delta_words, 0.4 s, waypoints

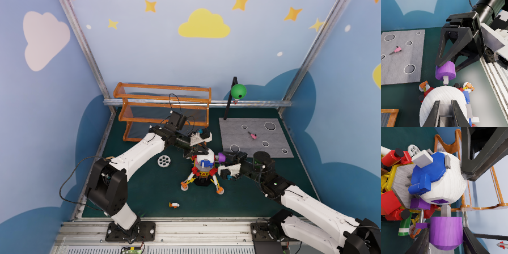R 164 689 395, -69 34 64, 4 -87 50, 40. L 79 650 406, 86 50 -6, -7 0 -100, 16. Camera 882, 2 77 64, 100 -2 0

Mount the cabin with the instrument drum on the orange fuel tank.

R right 2 down 10 away 1 cw 1 tipright 1 close 13 L right 0 tipaway 0 close 5
